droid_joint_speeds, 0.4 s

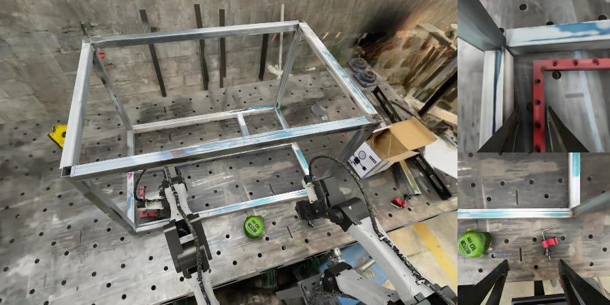R joints 4 63 54 -57 4 8, 252 -205 146, 40 -4 -91, -9 -100 0, 73. L joints 4 130 98 -54 -33 -78, 437 328 25, 3 55 -84, 99 -12 -5, 40. Camera 58 188 954, 52 -20 -83, -31 -95 3

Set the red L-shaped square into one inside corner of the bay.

[0.00, 0.00, 0.00, 0.00, 0.00, 0.00, 0.21, 0.00, 0.03, -0.04, 0.07, 0.00, -0.01, 0.57]
